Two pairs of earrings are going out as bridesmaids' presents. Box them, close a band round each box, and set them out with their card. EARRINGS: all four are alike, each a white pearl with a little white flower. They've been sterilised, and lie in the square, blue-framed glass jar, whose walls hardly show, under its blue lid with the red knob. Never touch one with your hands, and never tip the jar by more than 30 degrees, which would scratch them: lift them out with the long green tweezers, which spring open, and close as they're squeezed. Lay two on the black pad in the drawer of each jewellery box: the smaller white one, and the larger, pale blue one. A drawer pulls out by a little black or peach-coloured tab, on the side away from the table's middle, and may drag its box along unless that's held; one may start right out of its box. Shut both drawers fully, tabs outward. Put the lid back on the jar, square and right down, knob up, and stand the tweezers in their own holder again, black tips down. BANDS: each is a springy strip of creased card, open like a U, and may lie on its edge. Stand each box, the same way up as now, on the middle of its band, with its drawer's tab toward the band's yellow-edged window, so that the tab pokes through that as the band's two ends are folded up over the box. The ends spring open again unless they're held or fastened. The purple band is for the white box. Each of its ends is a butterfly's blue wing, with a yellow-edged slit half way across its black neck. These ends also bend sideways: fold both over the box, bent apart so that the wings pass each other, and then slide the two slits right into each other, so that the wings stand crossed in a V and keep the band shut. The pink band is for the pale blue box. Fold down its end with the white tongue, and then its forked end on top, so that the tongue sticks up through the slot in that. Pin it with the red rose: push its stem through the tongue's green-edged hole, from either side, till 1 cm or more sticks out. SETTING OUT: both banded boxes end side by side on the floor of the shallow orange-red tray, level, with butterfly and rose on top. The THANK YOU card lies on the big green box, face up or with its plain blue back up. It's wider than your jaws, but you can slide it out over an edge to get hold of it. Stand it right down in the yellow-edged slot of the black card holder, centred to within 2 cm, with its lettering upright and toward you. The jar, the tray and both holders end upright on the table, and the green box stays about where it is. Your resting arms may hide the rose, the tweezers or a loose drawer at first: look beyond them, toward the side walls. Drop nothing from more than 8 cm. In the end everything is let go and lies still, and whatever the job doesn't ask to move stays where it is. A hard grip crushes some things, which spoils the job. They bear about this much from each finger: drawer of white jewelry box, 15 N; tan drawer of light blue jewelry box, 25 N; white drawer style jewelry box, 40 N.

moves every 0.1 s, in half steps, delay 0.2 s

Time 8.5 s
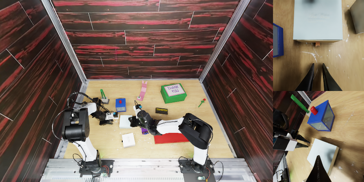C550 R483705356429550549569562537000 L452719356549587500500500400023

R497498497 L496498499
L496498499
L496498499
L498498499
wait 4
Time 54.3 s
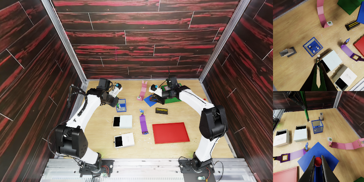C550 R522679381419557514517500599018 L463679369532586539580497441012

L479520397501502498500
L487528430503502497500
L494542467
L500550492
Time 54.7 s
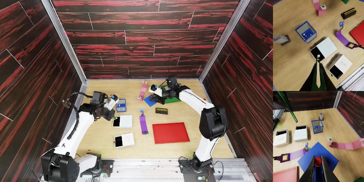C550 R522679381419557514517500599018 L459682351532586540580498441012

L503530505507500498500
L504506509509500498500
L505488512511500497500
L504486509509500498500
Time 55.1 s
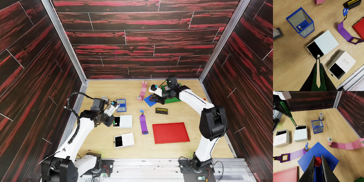C550 R522679381419557514517500599018 L459690349532587538580497441012

L503490505507502498500
L501492502
L502492501
L502492501
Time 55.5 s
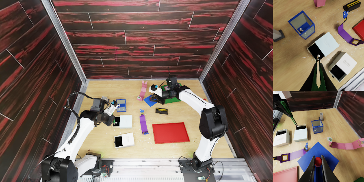C550 R522679381419557514517500599018 L459689350532586540580497440012

L502492501
L502492501
L502492501
L502492501
L502494501
L502496501
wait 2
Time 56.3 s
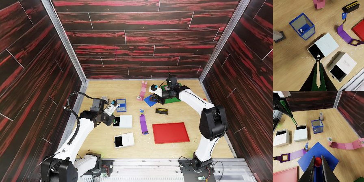C550 R522679381419557514517500599018 L459688350533585541580498440012

hold
L502518499498496501500
L504536501495494503500
L506544502495494503500
L505540505497494503500
L504532507
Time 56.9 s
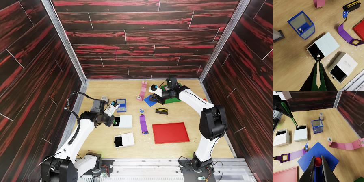C550 R522679381419557514517500599018 L459692349533586540581497441012

L502528509
L500516508501500502500
L500510506500502500500
L498502506502502501514
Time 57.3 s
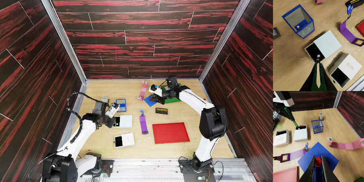C550 R522679381419557514517500599018 L460696350532585540581497441012

L501500502502502501506
hold
hold
hold
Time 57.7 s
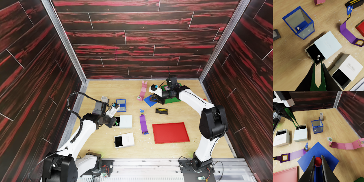C550 R522679381419557514517500599018 L460696350533585541580498440019

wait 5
L501468498
L499434496496500501500
L499416510495490503500
L500414525495482505500
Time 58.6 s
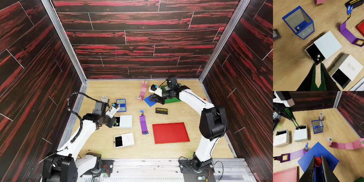C550 R522679381419557514517500599018 L460691351533585541580498441019

L498446532490472506500
L496474540484464506500
L496480557486454507500
L499472576490446506500
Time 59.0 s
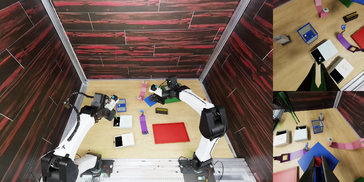C550 R522679381419557514517500599018 L461681357529585544585498448019

L501464589497442505500
L502464594499438504500
L503470592501438502500
L503474590503436503500
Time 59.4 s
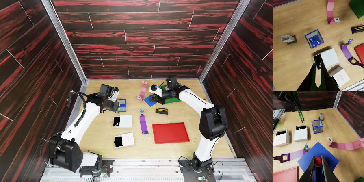C550 R522679381419557514517500599018 L463677371517587546595498468019

L503484575503442503500
L502488565503448503500
L499522549505458503500
L499552543506466502500
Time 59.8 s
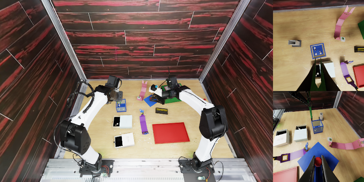C550 R522679381419557514517500599018 L466674384506586551600498493019

L489574532504478501500
L485582527502488501500
L479570524503492503500
L476556527506494502500
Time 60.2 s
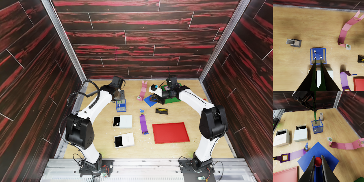C550 R522679381419557514517500599018 L466684387501586550600498503019

L483532526508496502500
L490516522506498502500
L497506518
L497506512
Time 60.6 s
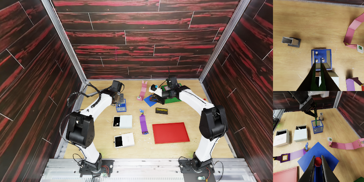C550 R522679381419557514517500599018 L463691389500586552600497505019

L496508509
L494510507
L495510505
L495510505
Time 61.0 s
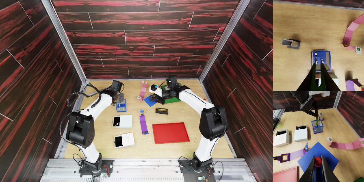C550 R522679381419557514517500599018 L464690390501585553600497504019

L493510504
L493510504
L493510504
L493510504
L493510504
L495510505
L495506503
L497502503
L497498503
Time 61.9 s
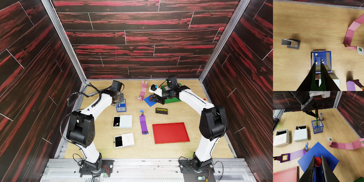C550 R522679381419557514517500599018 L463692390500585552600497504019

L497498503
L487506511503496505500
L478512519502494509500
L477516523504494509500
L479516524504494507500
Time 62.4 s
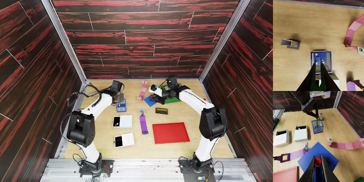C550 R522679381419557514517500599018 L462693392499585552600498505019

L493510519504498501500
L501510513502502499500
L502514507
L503516503
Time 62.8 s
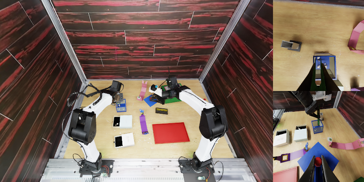C550 R522679381419557514517500599018 L461695394498585553600499506019

L502518501
L502518501
L502512501
L501508502
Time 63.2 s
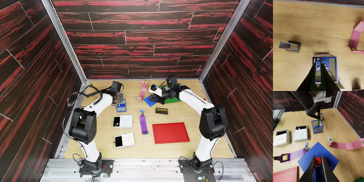C550 R522679381419557514517500599018 L461697394498585553600499505019

L502504501
L502500499501500498500
L501500498
hold
hold
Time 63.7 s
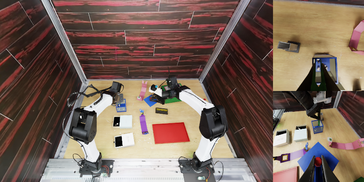C550 R522679381419557514517500599018 L461697394498584554600499505019

hold
hold
hold
L501502496
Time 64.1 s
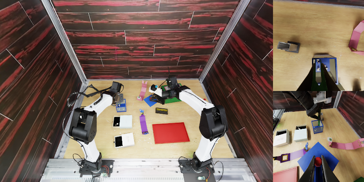C550 R522679381419557514517500599018 L461697395499584554600498505019

L501502496500500500489
L499502496500500500489
L499502496498500501494
L499502496498500501495
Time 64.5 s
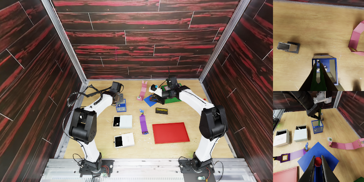C550 R522679381419557514517500599018 L461697395499584555600498505014

L499502496498500501495
L499502496
L499502496
L500502494
L502502494
L500486484499500502490
L496468474501500504490
L505436472504500501490
L514404477508500500490
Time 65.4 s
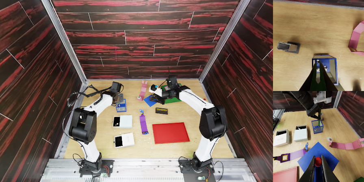C550 R522679381419557514517500599018 L461697394499584554600498505014

L517382482511498499490
L522372485511498499490
L514376479506498500490
L502388469
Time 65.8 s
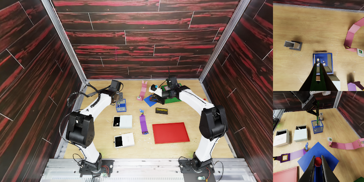C550 R522679381419557514517500599018 L464683392501582557600496504014

L494432451497496503490
L492470436495496505490
L495492418499498504490
L495500410503498503490
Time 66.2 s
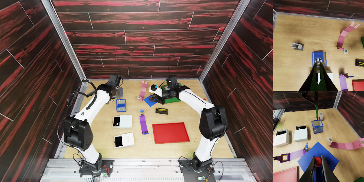C550 R522679381419557514517500599018 L464674386501583556600496505014

L491502400506496502490
L488498402510496501490
L488498420511494499490
L490498442511494499490
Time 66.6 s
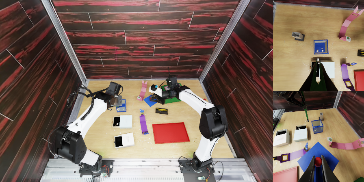C550 R522679381419557514517500599018 L462678371500584554600497504014

L492508467510494501490
L495522478508496500490
L498536491508496502490
L501542502508496502490
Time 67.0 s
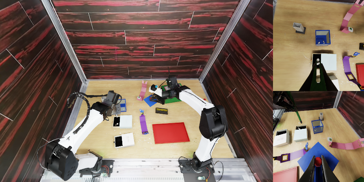C550 R522679381419557514517500599018 L461684361500584554600498504014

L505520512510496501490
L507498514511496499490
L506484516511498499490
L505486512508498500490
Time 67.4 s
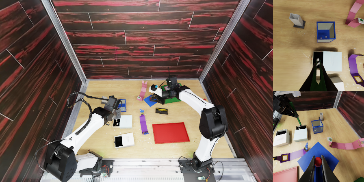C550 R522679381419557514517500599018 L460690360499584554600498505014

L504488509508498502490
L502488507506498502490
L502490507506498502490
L502490507506498502490
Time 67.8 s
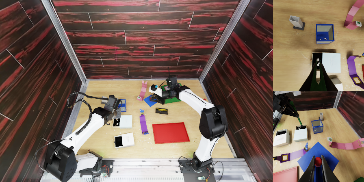C550 R522679381419557514517500599018 L461689360500584555600497505014

L502490507506498502490
L500490506506498502490
L501492504505498503490
L501492504
L501492504
L501492504
L501492504
L501492504
L501494504
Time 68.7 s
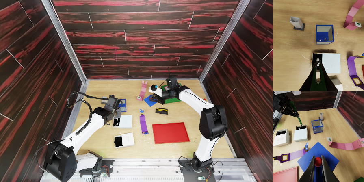C550 R522679381419557514517500599018 L461689361499583556600498505014

L501494504
L501494502
L501494502
L501494502
